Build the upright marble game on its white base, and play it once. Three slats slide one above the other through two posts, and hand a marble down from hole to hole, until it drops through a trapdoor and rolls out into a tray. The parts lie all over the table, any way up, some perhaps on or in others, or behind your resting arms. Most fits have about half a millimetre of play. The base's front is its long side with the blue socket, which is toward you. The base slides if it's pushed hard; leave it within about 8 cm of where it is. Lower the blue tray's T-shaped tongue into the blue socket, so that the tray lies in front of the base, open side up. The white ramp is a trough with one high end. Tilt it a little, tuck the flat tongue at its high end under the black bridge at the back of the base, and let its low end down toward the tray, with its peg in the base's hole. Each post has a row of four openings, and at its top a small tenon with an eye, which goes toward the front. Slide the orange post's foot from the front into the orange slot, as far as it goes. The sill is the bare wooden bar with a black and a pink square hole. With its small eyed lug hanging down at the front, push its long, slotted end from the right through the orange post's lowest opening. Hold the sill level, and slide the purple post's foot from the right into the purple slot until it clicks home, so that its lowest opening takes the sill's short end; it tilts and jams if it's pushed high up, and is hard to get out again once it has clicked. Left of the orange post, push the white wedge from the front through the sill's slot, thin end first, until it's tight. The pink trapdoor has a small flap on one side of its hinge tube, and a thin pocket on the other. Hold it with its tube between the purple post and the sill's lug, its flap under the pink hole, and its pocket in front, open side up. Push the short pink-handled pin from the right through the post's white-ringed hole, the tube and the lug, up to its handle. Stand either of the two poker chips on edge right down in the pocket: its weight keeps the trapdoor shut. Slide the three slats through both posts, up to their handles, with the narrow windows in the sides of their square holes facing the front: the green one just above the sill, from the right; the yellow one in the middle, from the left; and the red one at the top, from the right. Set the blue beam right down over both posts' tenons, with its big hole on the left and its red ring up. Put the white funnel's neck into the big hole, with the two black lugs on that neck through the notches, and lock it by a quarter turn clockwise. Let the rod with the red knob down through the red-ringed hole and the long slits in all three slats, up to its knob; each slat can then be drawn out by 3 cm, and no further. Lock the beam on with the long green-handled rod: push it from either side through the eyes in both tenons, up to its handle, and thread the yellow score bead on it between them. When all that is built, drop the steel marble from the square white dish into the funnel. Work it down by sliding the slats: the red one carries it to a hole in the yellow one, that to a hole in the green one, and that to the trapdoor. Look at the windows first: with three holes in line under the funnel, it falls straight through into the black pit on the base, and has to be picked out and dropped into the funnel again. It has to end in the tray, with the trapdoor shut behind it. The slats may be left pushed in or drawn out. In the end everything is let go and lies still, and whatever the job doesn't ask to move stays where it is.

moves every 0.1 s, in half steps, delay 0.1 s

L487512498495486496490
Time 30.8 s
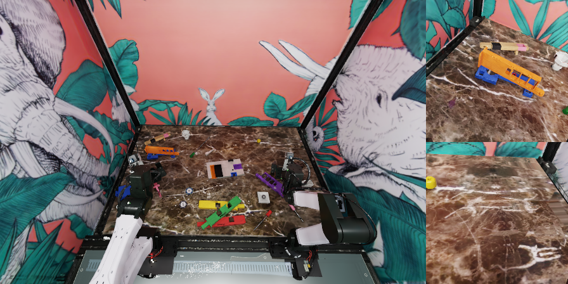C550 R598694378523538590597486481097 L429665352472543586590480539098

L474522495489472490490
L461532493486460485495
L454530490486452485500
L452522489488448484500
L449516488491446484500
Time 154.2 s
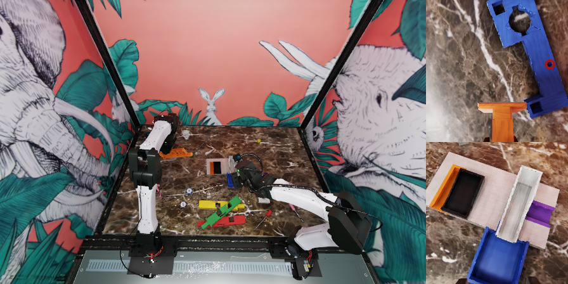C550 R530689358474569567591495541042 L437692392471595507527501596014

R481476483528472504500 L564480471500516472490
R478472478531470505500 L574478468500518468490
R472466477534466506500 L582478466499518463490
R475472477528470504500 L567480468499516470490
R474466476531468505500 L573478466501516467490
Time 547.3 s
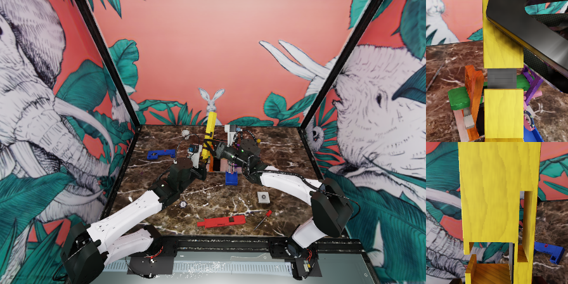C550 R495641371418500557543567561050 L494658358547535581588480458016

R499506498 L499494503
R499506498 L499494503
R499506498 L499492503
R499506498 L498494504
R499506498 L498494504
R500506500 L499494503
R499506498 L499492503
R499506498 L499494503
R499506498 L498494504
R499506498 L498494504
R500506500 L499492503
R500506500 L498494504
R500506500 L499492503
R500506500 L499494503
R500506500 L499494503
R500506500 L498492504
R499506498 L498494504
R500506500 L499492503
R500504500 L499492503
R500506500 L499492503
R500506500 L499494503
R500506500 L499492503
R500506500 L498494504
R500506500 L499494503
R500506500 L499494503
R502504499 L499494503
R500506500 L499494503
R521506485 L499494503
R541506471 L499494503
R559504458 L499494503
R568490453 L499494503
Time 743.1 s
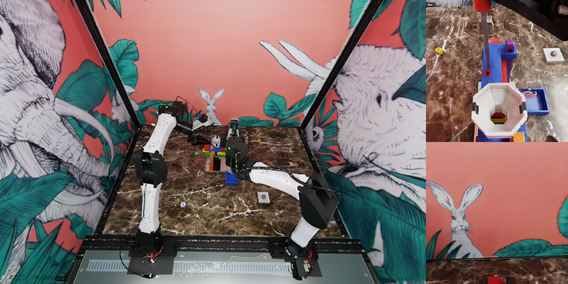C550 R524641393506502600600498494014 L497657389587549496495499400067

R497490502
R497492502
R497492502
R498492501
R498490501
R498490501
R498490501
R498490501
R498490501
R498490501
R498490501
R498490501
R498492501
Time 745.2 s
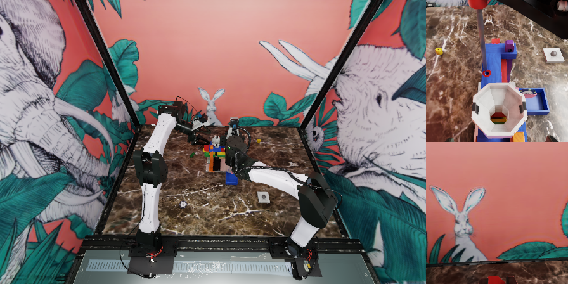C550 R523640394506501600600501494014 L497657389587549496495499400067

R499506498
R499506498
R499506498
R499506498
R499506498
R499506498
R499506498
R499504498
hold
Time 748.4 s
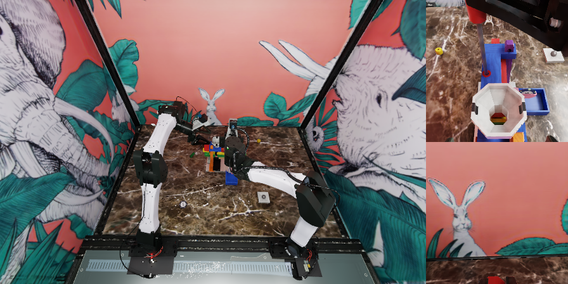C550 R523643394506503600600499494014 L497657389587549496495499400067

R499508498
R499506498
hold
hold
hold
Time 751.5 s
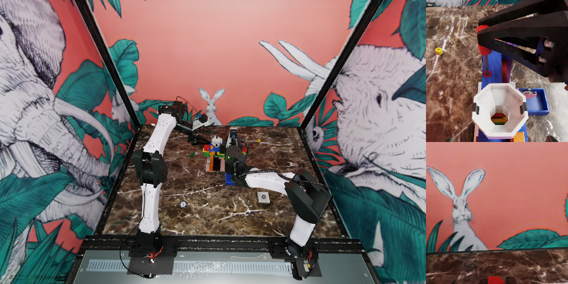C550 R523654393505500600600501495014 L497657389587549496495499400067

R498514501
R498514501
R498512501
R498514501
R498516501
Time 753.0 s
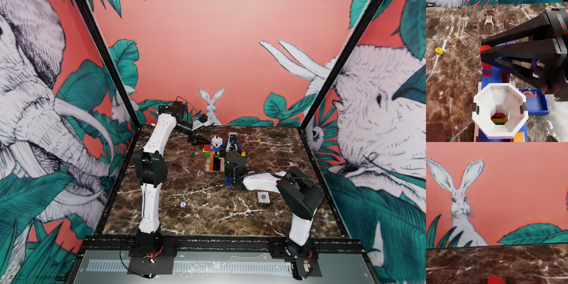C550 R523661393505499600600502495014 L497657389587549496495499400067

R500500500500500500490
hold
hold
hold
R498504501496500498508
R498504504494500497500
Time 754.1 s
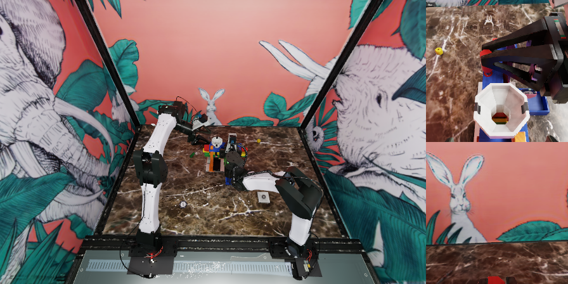C550 R523663393505500600600500495014 L497657389587549496495499400067

R499518503
R500522504
R499526503
R499520503
R501514502
R501510502
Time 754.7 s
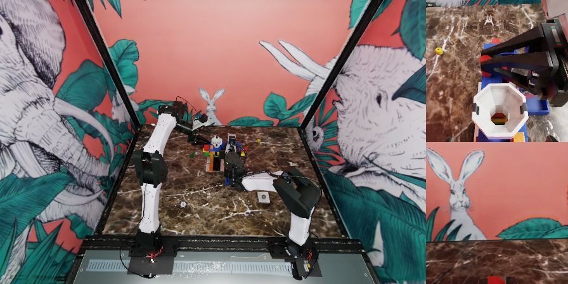C550 R523666393505501600600500495014 L497657389587549496495499400067

R503508501
R501508502
R501508502
R501508502
R503508501
R501508502
R501506502
R501506502
R501506502
R503504501
R501504502
R501504502
R501504502
R501504502
R501504502
R501504502
R501504502
R501504502
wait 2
R500504500
hold
R500504500498500501514
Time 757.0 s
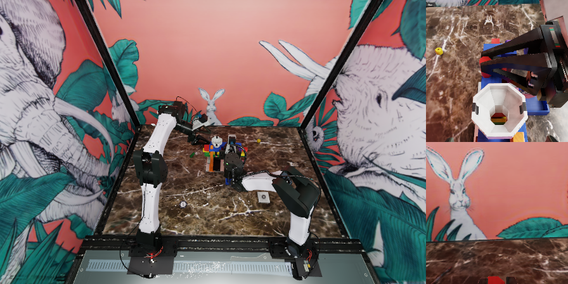C550 R523666394505501600600500495014 L497657389587549496495499400067

R500504500498500501512
R500504500498500501507
hold
hold
hold
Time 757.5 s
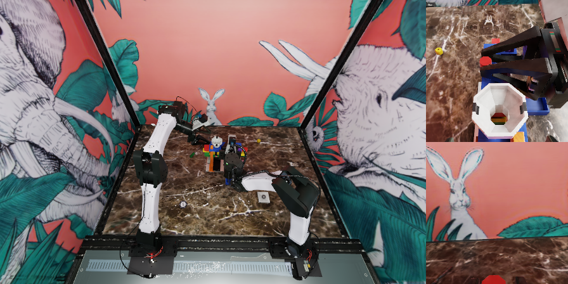C550 R523667394505501600600502495026 L497657389587549496495499400067

hold
hold
hold
hold
hold
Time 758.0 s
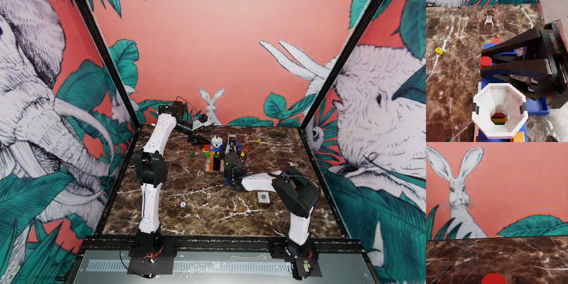C550 R523667394505502600600501495026 L497657389587549496495499400067

R502496499
R502496499
R502496499
R502496499
R502496499
R502496499
R502494499
R500494500
R500494500
R500494500
R500494500
R500494500
R500494500
R500494500
R500494500
R500494500
R500494500
R500496500
R500496500
R500496500
R499496475 L483502503497486506472
R498496450 L467506508494470513472
R499496427 L452502509494458517485
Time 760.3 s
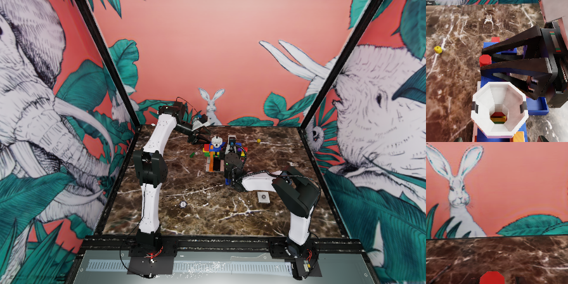C550 R524668392505503600600500495026 L497661388586551496499494400040

R493492416 L444484519500450521500
R514466441502502503500 L446478527506452518500
R542444468500504504500 L453490527503456517500
R562428487498504504500 L456504528500460516500
R571434495494504501500 L458516527498460517500
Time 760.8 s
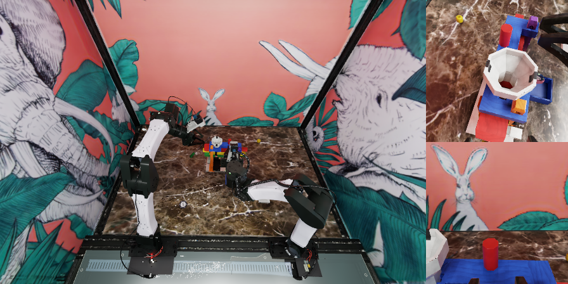C550 R525662381503503600600501497026 L489661388580559513522491403040

R569454499489500497500 L454520525501460518500
R561474501484498493500 L455518522503460517500
R563500512481496491520 L454520525506460518500
R565516524477494493520 L453524527506460518500
R568524532475494494510 L452530528506460518500
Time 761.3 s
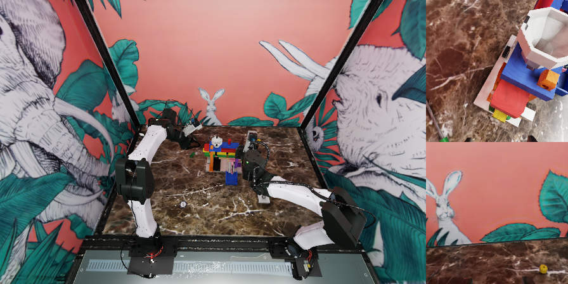C550 R542648383507505600600503493040 L482669389570567524543488410040

R561536536476492495500 L450540529505460516500
R550540538477490497500 L450546529506460518500
R546540543479490500500 L450546529507460517500
R542542545480490502500 L451548531508460518500
R540544548481490504500 L450550534510460517500
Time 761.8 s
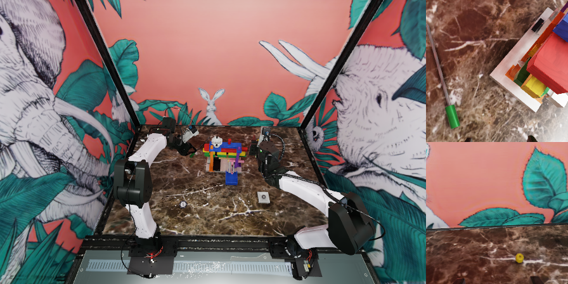C550 R558655390508520598600499492045 L475683390557575532561488421040

R536548553483490503500 L449550535510460517500
R531554553483490503500 L447552536510458517500
R528556555485490502500 L448552538510458517500
R525554555485490502500 L448556538510458517500
R522556557487490501500 L457536534511468515500
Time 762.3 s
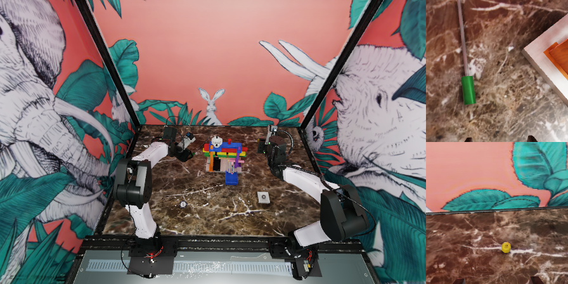C550 R570667399506532594600501493045 L469697391543581540576492436040

R519558556488490500500 L470518532511478510500
R516562555490490499500 L479506528509486507500
R512564556493492500500 L484504521508490505500
R506560557497492499500 L486506515505492504500
R502556559499494498500 L488506514505492504500
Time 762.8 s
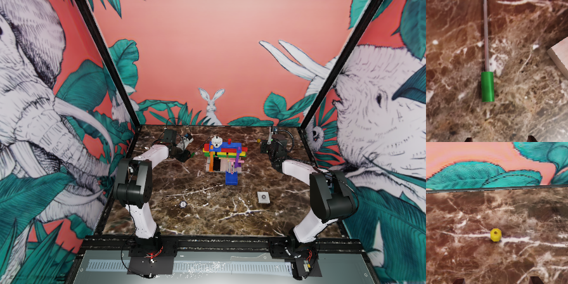C550 R577683407505545589600501494045 L466700393536581546581496442040

R499558558502494499500 L487508513503492505500
R497558558502494499500 L487508513503494505500
R496556553 L487508513503494505500
R496536544506496499500 L488508512503494505500
R496526540506496499500 L487508513503494505500
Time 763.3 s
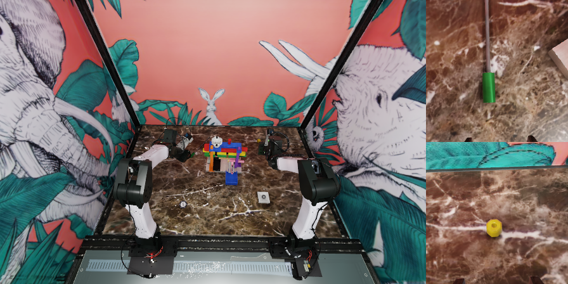C550 R578698415503551586600501496045 L466699394536581546582496443040

R496518540508498498500 L488508512503494505500
R497518539508498498500 L488508512503494505500
R498524532 L488508512503494505500
R499524526503498498500 L487508513503494505500
R499516526 L488508512503494505500
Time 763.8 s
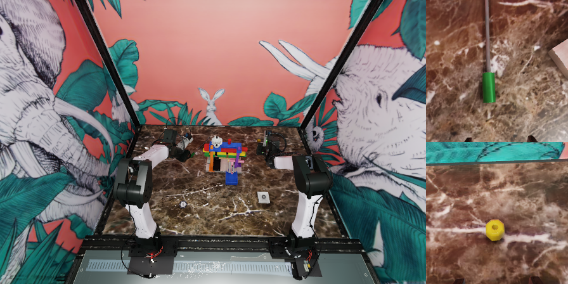C550 R577704419502551586600502496045 L466700394536581546582496443040

R497512527505498497500 L490506511503494505500
R496512525505498497500 L489504509504496502500
R497516523 L491504508504496502500
R498518520 L491504508
R497512518 L492504507
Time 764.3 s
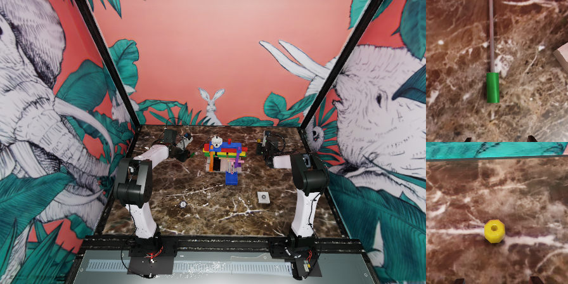C550 R577708421502552586600502496045 L465700394535581547582497443040

R497506518 L492504507
R498500517505498497500 L492504507
R498498517505498497500 L492504507
R497500515505498497500 L492504507
R496502514 L493504504
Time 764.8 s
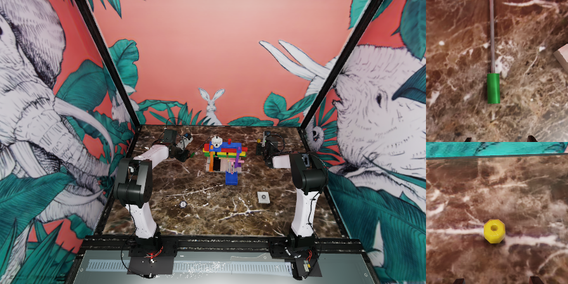C550 R577708421502552586600502496045 L465700395535581547582498444040

R498502513 L495504503
R498502513 L497504502
R496502514 L498502501
R498502513
R498502513
R498502513
R496502514
R496502514
R497502511
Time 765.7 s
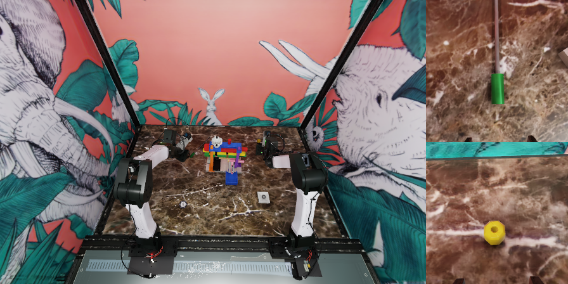C550 R577708421502551586600501496045 L464700395533581548583499445040

R499502510
R499502510
R498502508
R498502508
R498504508
R498504508
R498504508
R498504508
R498504508
R498502508
R499498505
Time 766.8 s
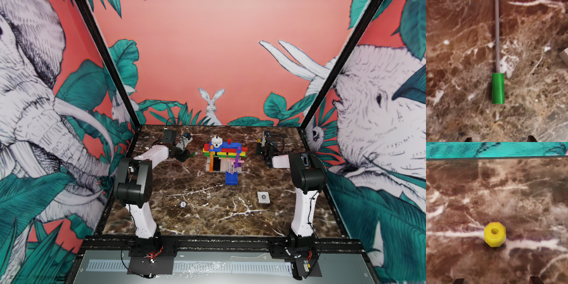C550 R577709422502551586600501497045 L464700395533581548583499445040

R499494505
R499496503
hold
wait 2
R499508519500496500500 L509524516
R501516534502494499500 L518544527
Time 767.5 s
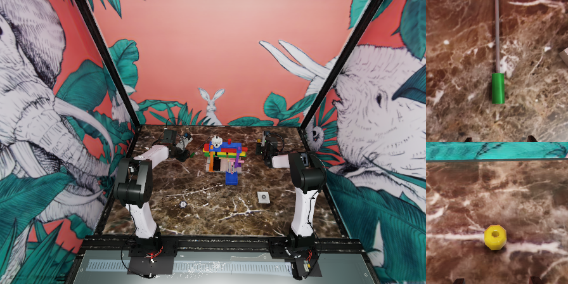C550 R577709423502550587600500497045 L464701395533581548583499445040

R503522540502494499500 L522556533
R505524532500494500500 L523542535504498502500
R502514520 L521512536510500501500
R499510522 L520496537512500500500
R497508523 L515492538511500498500
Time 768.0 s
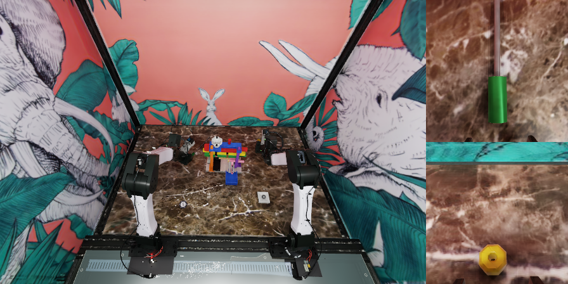C550 R578712430500549587600500500045 L466713398532583545584497445040

R497512523 L517496537509500499500
R500514512 L514494529509500499500
R500514507 L514492524507500500500
R501516509 L514490524506500499500
R500516512 L514494524506502499500
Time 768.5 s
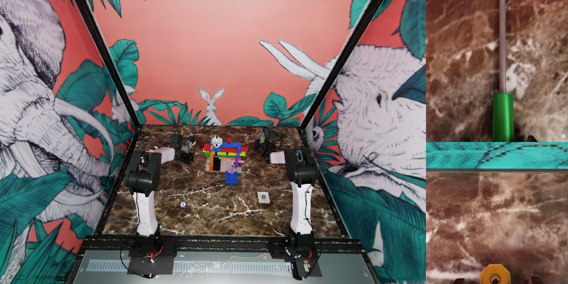C550 R578713434499548588600501501045 L467715401532582547584498446040

R500518512 L517498525506502499500
R502520508 L516498523506502499500
R502518503 L516494519
R503516498493500500500 L513494513
R501514495493500500500 L511494510
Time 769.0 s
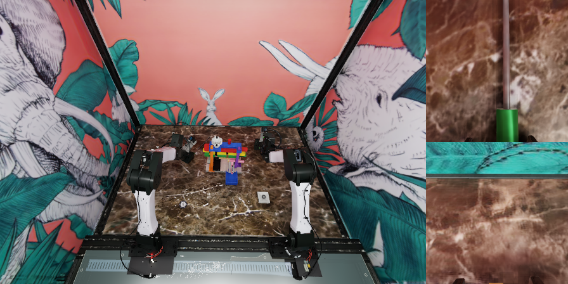C550 R577714437499547588600501501045 L468716403532581549584499446040

R501514495493500500500 L510494508
R501512495 L510494508
R501512495 L510494508
R501512495 L510494508
R501512495 L510494508
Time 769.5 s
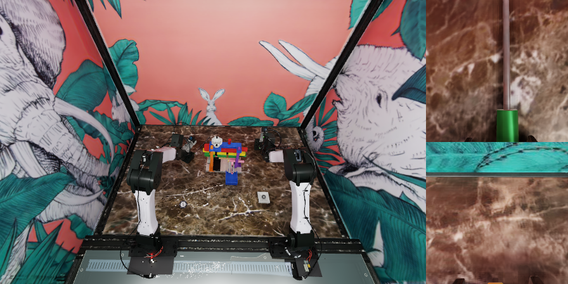C550 R578714437499547588600501501045 L468716403532581549584499446040

R501512495 L509494507
R501510495 L506494503
R500508496 L503496501
R501508497
R501508497
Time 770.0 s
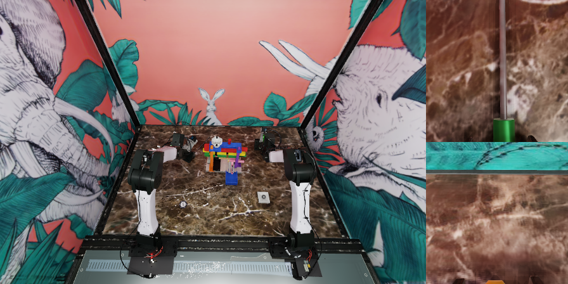C550 R578715436499548588600501501045 L470716404533581549584499445040

R501508497
R501508497
R500508496
R501508497
R501508497
R501506497
R501506497
R501506497
R501506497
R501506497
R501506497
R501504497
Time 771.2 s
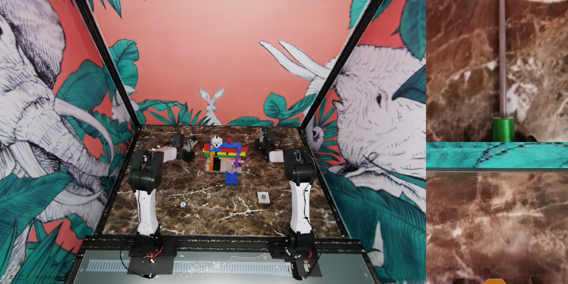C550 R578715436499549587600500501045 L470716404532581549584499445040

hold
hold
R501504497
R501506495
R501506495
R501506495
R500506496
R500506496
R500506496
R500506496
R500506496
R500506496
R500504496
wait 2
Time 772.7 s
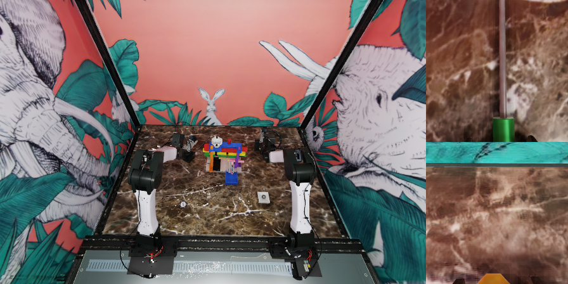C550 R578716435499550586600500501045 L470716404532581549584499445040

hold
hold
R500498500503500501463 L500498500500500500466
R500498500503500501463 L500498500500500500466
R498498501502498499482 L500498500500500500484
R498498501500500500489 L500498500500500500492
